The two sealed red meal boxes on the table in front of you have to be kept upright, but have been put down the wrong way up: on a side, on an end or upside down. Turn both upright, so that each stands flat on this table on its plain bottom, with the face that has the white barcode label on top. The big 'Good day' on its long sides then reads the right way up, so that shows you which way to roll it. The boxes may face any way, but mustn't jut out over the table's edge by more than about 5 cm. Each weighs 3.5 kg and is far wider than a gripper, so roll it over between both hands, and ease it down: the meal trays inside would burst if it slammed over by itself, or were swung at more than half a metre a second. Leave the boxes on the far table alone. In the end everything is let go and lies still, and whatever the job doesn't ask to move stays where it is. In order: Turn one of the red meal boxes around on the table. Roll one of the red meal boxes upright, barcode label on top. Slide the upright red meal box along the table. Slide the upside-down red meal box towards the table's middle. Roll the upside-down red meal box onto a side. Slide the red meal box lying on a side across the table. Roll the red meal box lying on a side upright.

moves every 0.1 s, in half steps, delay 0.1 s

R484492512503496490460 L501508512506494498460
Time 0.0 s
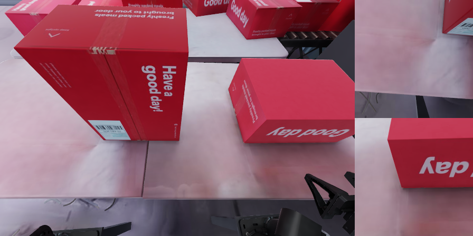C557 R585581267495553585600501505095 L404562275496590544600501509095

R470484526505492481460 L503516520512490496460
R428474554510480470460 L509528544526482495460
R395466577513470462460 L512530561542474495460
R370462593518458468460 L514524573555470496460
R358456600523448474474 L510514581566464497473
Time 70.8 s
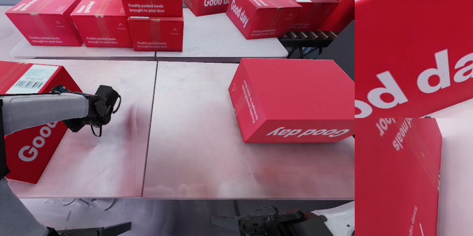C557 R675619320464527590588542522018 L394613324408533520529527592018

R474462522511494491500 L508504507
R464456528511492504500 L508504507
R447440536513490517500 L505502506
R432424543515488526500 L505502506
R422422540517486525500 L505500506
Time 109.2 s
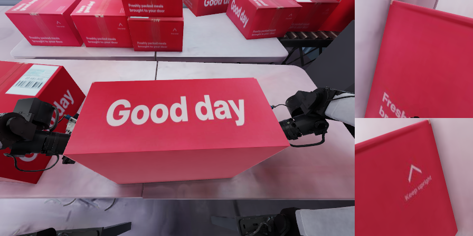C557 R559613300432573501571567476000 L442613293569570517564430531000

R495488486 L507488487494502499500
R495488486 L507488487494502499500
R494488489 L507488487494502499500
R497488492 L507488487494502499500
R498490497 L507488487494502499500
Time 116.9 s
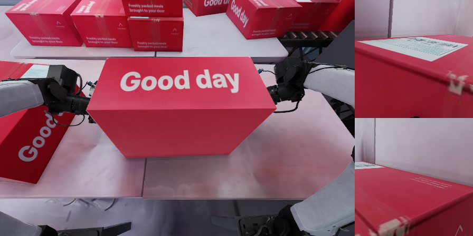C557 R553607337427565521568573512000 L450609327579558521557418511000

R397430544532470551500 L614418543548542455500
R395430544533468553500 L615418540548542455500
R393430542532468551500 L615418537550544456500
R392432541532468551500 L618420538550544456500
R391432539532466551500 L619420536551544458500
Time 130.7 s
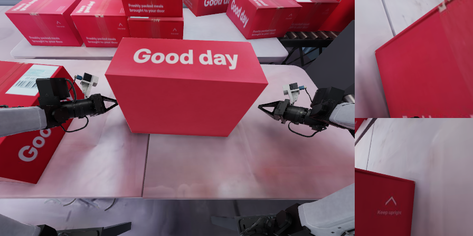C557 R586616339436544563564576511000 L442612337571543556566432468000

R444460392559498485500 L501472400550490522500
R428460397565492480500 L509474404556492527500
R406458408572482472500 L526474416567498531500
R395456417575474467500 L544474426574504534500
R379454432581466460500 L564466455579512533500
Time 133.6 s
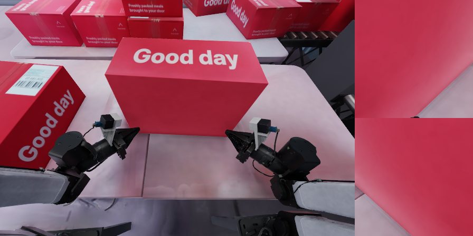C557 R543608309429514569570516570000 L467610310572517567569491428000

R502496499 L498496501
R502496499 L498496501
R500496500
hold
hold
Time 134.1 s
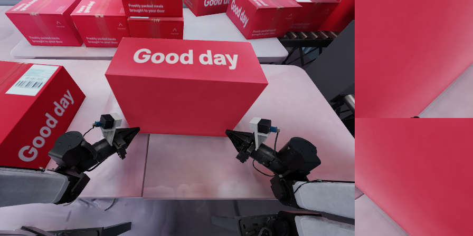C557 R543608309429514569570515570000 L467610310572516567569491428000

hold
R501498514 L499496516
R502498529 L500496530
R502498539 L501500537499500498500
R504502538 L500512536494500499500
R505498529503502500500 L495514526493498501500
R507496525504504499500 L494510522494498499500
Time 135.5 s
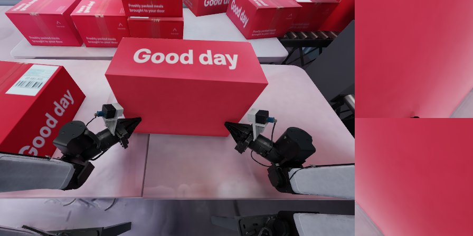C557 R544607316429513569570514570000 L468606318572512568569494428000

R539446589529524498500 L465454585522474496500
R538450595529522498500 L466456590522474496500
R538454592526522498500 L466460587519474495500
R537460587524520499500 L468462583518474497500
R536464586522518498500 L467466581515474496500
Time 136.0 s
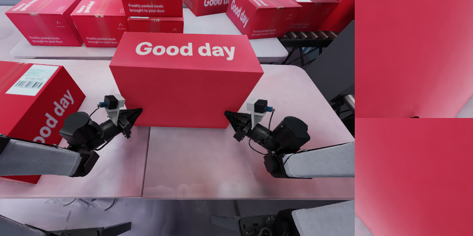C557 R545604327430508571572508569000 L468604327570508571571497430000

R535468584520518500500 L465470583515476496500
R534470583519518498500 L465474583515476496500
R534474580517516499500 L465476583513476497500
R534476580517516499500 L464478581512476496500
R533480578514516499500 L464482578510476497500
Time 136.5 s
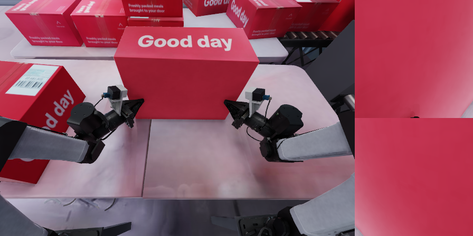C557 R546602338430504572572504569000 L469602337569503572572499431000

R533482578514516499500 L463484579510476497500
R532484577513516500500 L463486579508476497500
R532488577513516500500 L463488579508474497500
R532490577510516500500 L462490578508474497500
R532492574508516501500 L462492578505474496500
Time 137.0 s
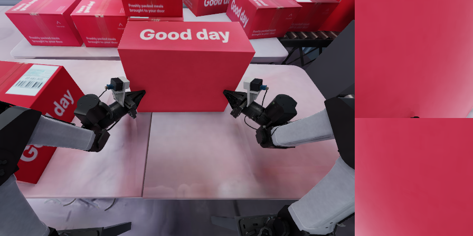C557 R547600349430500572572499570000 L469601346568499574574502432000

R529496574508516501500 L459496577505474496500
R529498574508516501500 L457496579505474496500
R529500574506516501500 L457498579503474498500
R528500572504516502500 L456500580502474496500
R528504572504516502500 L456504577500474497500
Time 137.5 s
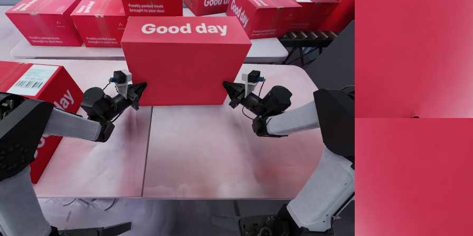C557 R547599360430496572572495569000 L469600355566495575575505434000

R526506573504516502500 L456506577500474497500
R525508572502516503500 L453508577499474496500
R527510570501516502500 L452510575498472497500
R525512559500516503500 L452512565496474498500
R526514550497516502500 L451514558495474496500
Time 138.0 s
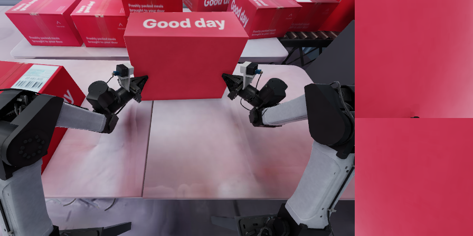C557 R548597370431492572572491569000 L470599364565491576576507436000

R521522534492514503500 L456520544493476498500
R520528525490512503500 L460528536489480499500
R510544513484506502500 L474546522483488501500
R501560502478498502500 L489566511477496503500
R496572485476494501500 L498578494472500504500
R490580467471490502500 L509592475469504506500
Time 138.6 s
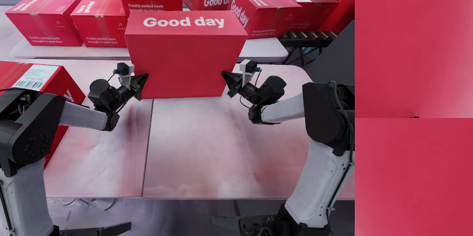C557 R548598372431492572572491569000 L470599366564491576577507436000

R492572451476492501500 L507584457471504505500
R495556438481494502500 L506568442477502503500
R499532453488496501500 L507542457484502502500
R499504473 L506508475
R503482490506496501500 L505482491
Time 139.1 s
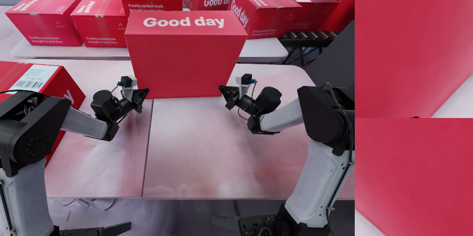C557 R547610364429502571571501571000 L470613359565504576576499435000

R502478493506498501500 L501480494
R502482493 L501480494
R502484493 L501480494
R502486493 L501480494
R502488493 L501480494
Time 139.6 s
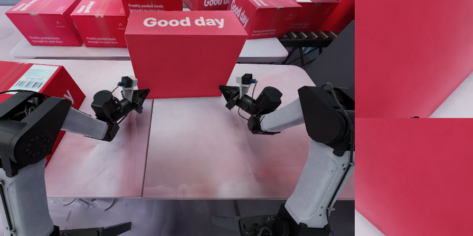C557 R547609364429501570570501571000 L470613359565504576576499435000

R502486493 L501480494
R502488493 L502482496
R502490493 L502492496
R502492493
R502494493 L503506498
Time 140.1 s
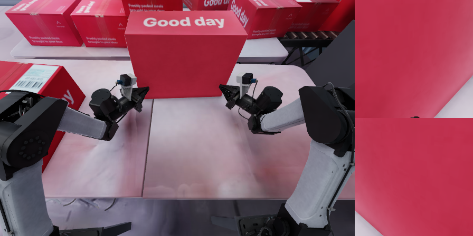C557 R547608364429500570570500571000 L470609358565502576576500435000

R504494495 L502506499
R504496495 L502506499
R502496493 L502506499
R502496493 L502506499
R502494493 L502506499
R504496495 L502506499
R502496493 L502506499
R502496493 L502506499
R502496493 L499506498
R502496493 L499506498
R502496493 L500504500
R502494496
R500494497
hold
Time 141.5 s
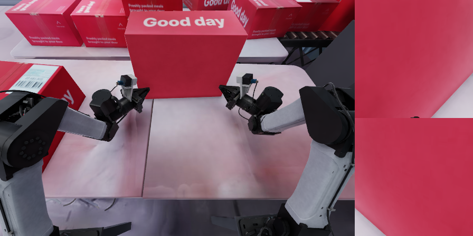C557 R547608363428500570570500572000 L471610358566503575575500434000

hold
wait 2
R519494498 L478504497496500498500
R536488495 L458506495493500498500
R576470497491498505500 L416496479485506497500
R607460501482498509500 L375478470481512495500
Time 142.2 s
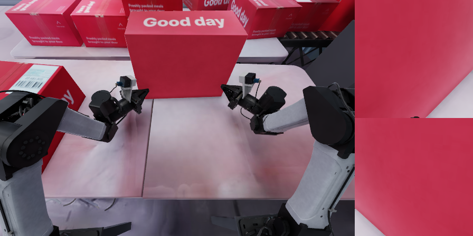C557 R550606362428499570570499572000 L468612357566505575575498434000

R610450531473494511500 L377438494485524494500
R597444559471490512500 L403414522488536494500
R559444586475484510500 L453412557483540491500
R531456595473482508500 L483416576476538488500
R506472602478484504500 L496432586466528486500
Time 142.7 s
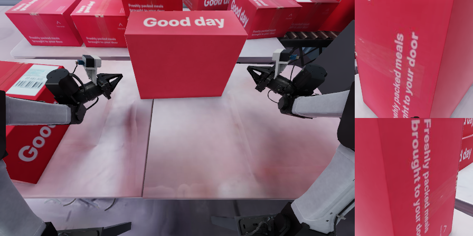C557 R572586373428498569569500572000 L445593364572503570570494428000

R497494606478488502500 L492460595455516484500
R481500603486492498500 L489492597451506485500
R467490601495494494500 L488502598453500488500
R465486588504496492500 L496500586468496495500
R467484579510500490500 L505494575480494500500
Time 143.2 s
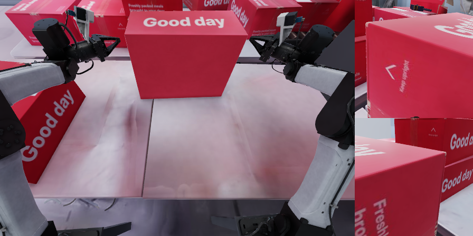C557 R570569393423497563563493577000 L445572384577502563563485424000

R479506562504504492500 L506508554487494503500
R488524550498506494500 L512520539491496505500
R497544538492506499500 L508540524489498506500
R502552532490506500500 L502546519488498504500
R502556526488506501500 L497546515490498503500
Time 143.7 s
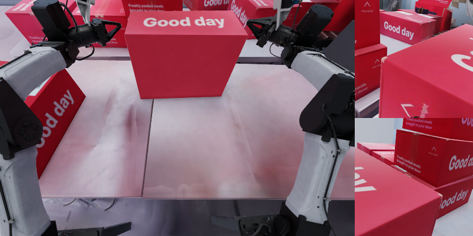C557 R566560399421494561561481577000 L447565392576504565565485425000

R501554524488506501500 L495542514492500503500
R501550524488506501500 L497538512494500502500
R501552524488506501500 L497536512
R500550523488504501500 L497536512
R500550523488504501500 L497536512
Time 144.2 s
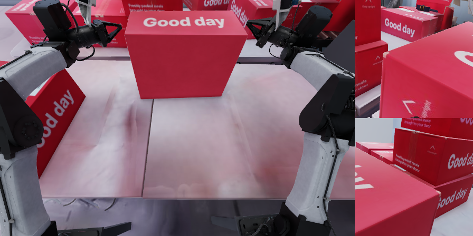C557 R566561400422494562562482576000 L447566392575505565565484426000

R500550523488504501500 L497534512
R500550523488504501500 L497534512
R500550523490504500500 L497536512
R500550523490504500500 L497534512
R500548523490504500500 L497534512
R500548523488504501500 L497534512
R502548522488504501500 L497534512
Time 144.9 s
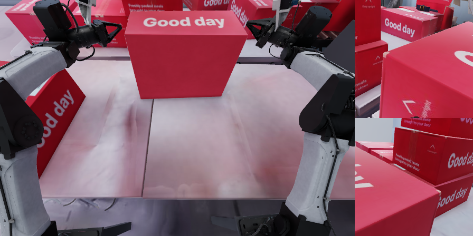C557 R566561400422495562562482576000 L447566392575505565565484426000

R500548523490504500500 L497534512
R499546521490504500500 L497532510
R499546521491504502500 L496522505
R500546523491504502500 L498506501
R500544520491504502500 L497496500
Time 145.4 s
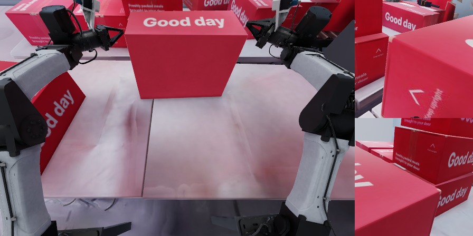C557 R566562400422495562562482577000 L447571394576508565565482427000

R500544520491504502500 L497494500
R500546523491504502500 L497494500
R500546523491504502500 L497494500
R502544522491504502500 L497494500
R500544520491504502500 L497494500
R483566521491504502500 L514490502
R465590520491504502500 L531486501
R459588519490504503500 L538488503
R462564517491504502500 L541496501
R463532511497500500500 L543502497500504500500
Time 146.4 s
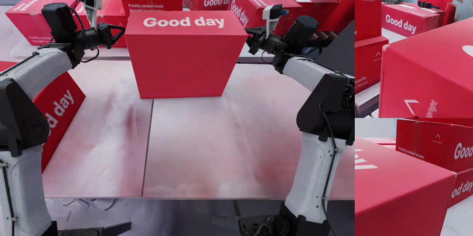C557 R561569400421497562561485578000 L450569394575507565565483426000

R463526508497498500500 L544508494498506501500
R441526495497488500500 L562508482497516500500
R419526484496478498500 L584508471497524500500
R372518455499460496500 L633500440502544499500
R318510426502438496500 L685490409503562498500
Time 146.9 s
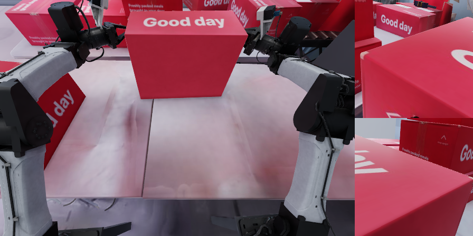C557 R557570400421496561560484578000 L454569394576507564565484425000

R285498399507422492500 L721476377508578497500
R251486369511406491500 L754462348512594496500
R255486371511408491500 L750462349512592496500
R258486371509408493500 L747464349512592496500
R261486371509408493500 L746464350512592496500
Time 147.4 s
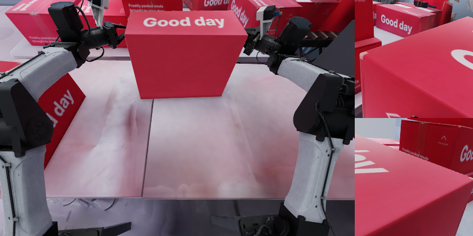C557 R557570400421496561560483578000 L454569394576507564564484425000

R261486371509408493500 L746464350512592496500
R258486371509408493500 L746464350512592496500
R261486371509408493500 L746464350512592496500
R260486373509408493500 L746464350512592496500
R260486373509408493500 L746464350512592496500
R265464353509406493500 L745446333516596498500
R270440334507406492500 L743428314520602497500
R282436317492410496500 L732432300515602496500
R294432303479410499500 L720436284508604497500
R307432290467414503500 L705444268499602496500
R322436286458418507500 L689452260492602496500
R332446286454422513500 L676462257488598494500
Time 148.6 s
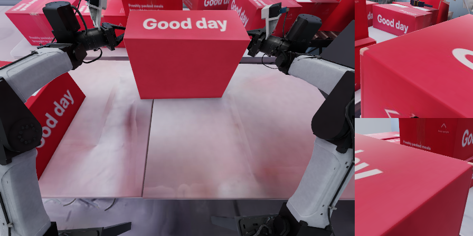C557 R558568390424505564564499577000 L455566387577508563563485424000

R343456295449426516500 L664472261484596492500
R354464302450430521500 L653482267480590490500
R363472310447436523500 L641490274477586490500
R371476314448438528500 L634494277477582490500
R380480320448442530500 L626498284476578488500
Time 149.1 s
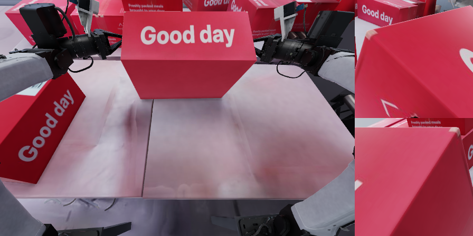C557 R559565370425520563566523571000 L456564367581512557558480421000

R386480323446444534500 L618502287476574488500
R392480325447448539500 L612502292475570487500
R396480330447448543500 L608502297475568487500
R400478332448450548500 L604500301476564486500
R402478338448452553500 L600500306481564485500
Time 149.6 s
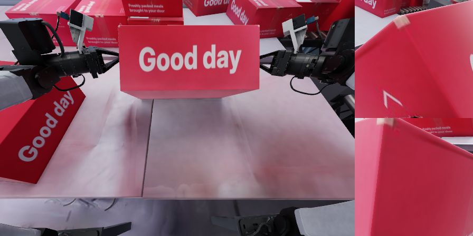C557 R560569350426533559567546558000 L457567346584517551554470421000

R406474343447454559500 L597496308482562483500
R408472351448456563500 L596492317484560482500
R409466360450458569500 L594486324488560481500
R409460373456460570500 L592478338492560481500
R410452387461462571500 L592470351497560480500
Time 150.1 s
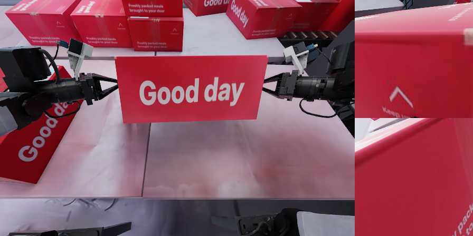C557 R561578332425543550563569535000 L458576327586524545551456426000

R409440406473464569500 L589456367503558478500
R409432416480464569500 L591448379508558478500
R408420430491464567500 L589436393514558479500
R407408443499464564500 L588426404520556477500
R408404447503464563500 L587420410523556477500
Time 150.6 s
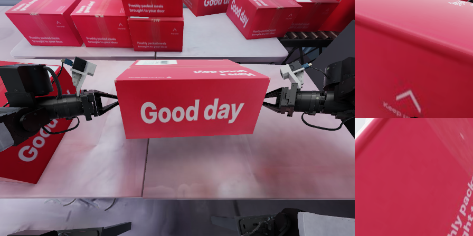C557 R562585324423547544559578520000 L459582319587528541550447432000

R408402450505464562500 L587418413526556478500
R408400453506464564500 L588416414527556476500
R409400451506464564500 L588416414527556476500
R409400451508464562500 L588416414528556478500
R408400453508464562500 L588416414528556478500
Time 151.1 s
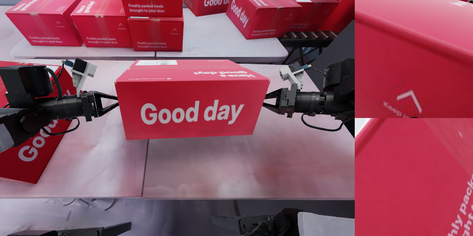C557 R562585324423547544559579518000 L459583318587528541550445433000

R408400453508464562500 L588416414528556478500
R408400453508462562500 L586416415528556478500
R408400450508462562500 L586416415528556478500
R408400453508462562500 L588416414528556478500
R406400447505462565500 L585418411523558477500
R403402441503462569500 L586420408519560475500
R403406434495464572500 L585424401513560475500
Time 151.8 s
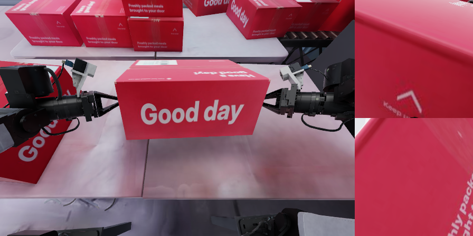C557 R562585324424547544559579518000 L459583318587528541550445433000

R404408428489464577500 L586424398512562473500
R404412425480468582500 L586426393512562473500
R403414424473470586500 L585426388514562472500
R406422424466474590500 L586428385518560471500
R408424427458478593500 L586426383522560470500
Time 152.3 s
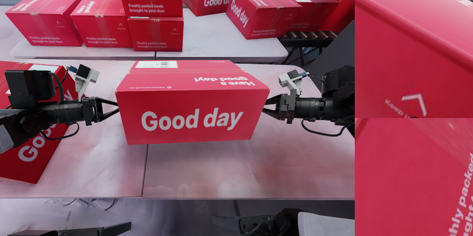C557 R562589320423548542556582509000 L459587314587532537549438439000

R409426431455482596500 L586424385525560470500
R411428437454486594500 L587420390527560469500
R413428443454490594500 L586416395530560470500
R414428448454494594500 L586414398531558468500
R416428454455496593500 L585412404534560466500
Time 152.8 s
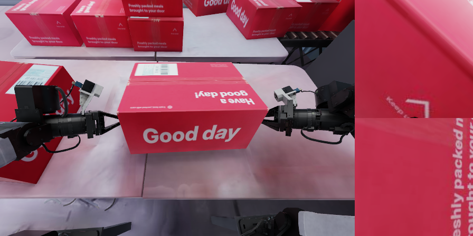C557 R562596313420550534549586489000 L460594308587536534549432445000

R416428457455498593500 L585410407536560465500
R417426461459498590500 L584404412537560463500
R417424465459500587500 L583400415539560462500
R419422467461502586500 L583396421541560461500
R418420470462504585500 L582392423541560458500
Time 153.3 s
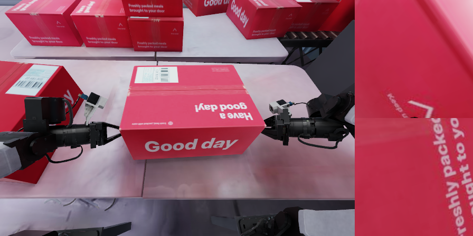C557 R563603309418550528542586472000 L460602302587540531550428451000

R420420471465506583500 L582390426541560458500
R418420473464506581500 L582388429543562457500
R419418474464506581500 L581386432543562457500
R420418476464508581500 L581386432543562454500
R420418476463508579500 L580386433542562453500
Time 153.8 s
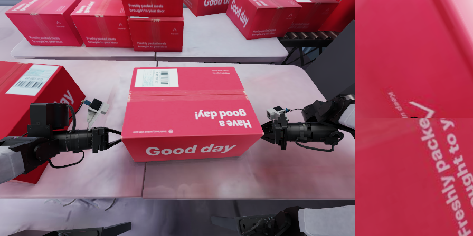C557 R563608307417549525539585465000 L460605300586542529551427455000

R420418476464508578500 L581386435542564453500
R420422476465506573500 L579396436536560455500
R421430470464504568500 L578408434530558457500
R423444463462502562500 L575426434522554460500
R424458458459500557500 L573444431515550463500
R424458458459500557500 L573444431515550463500
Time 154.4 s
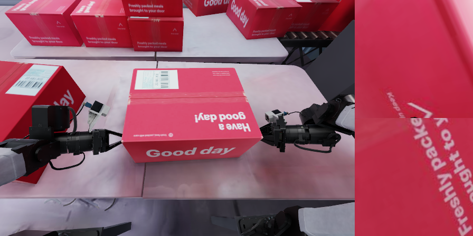C557 R563609306416548524537585461000 L460607299586542529551426456000

R424456458459500555500 L573444431515550463500
R425456459460498553500 L573444431513550465500
R424456458460498553500 L573442431513550465500
R424456458460498553500 L573444431513550465500
R425456459460498553500 L573444431513550465500
R424456458460498553500 L573444431513550465500
R424456458460498553500 L573442431513550465500
R436464466465494540500 L562458449505540474500
R448472472471490525500 L551474468498528484500
R467482483478492514500 L535488480497518492500
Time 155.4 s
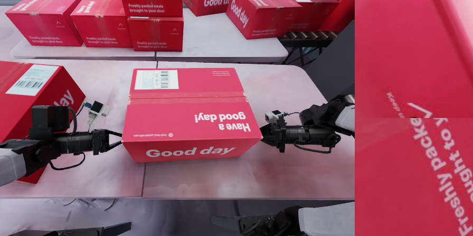C557 R563609306415547525536585461000 L460607299586542529551426455000

R485494494485494507500 L518500494497508500500
R500500500486498505500 L502508499495500504500
R518504507487502503500 L488514504492494506500
R528506504476508506528 L476512501482490499528
R536508497469512509528 L462506497472486494528
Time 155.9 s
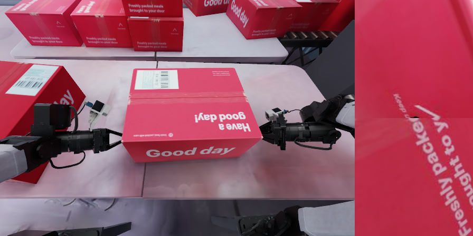C557 R564609308417550524539584461005 L460608300585544528553425459005

R549506492462512504540 L441484490480476498540
R559502492459508496540 L431462483490472503540
R569502494459500486540 L424436478503468510540
R572508492458494482536 L423420479513466517537
R561514483458490482522 L433428479513468517523
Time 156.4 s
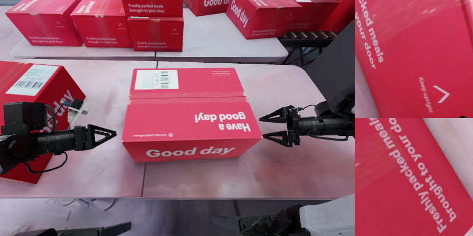C557 R577609312423558525542576451079 L446602301577548542561426473078

R550516476461488485509 L443442479509472515509
R530512470467488490500 L460468481502480509500
R518510471471490495500 L472480484498486504500
R504508469474492502500 L486490485497492500500
R498508474476494506500 L493492488
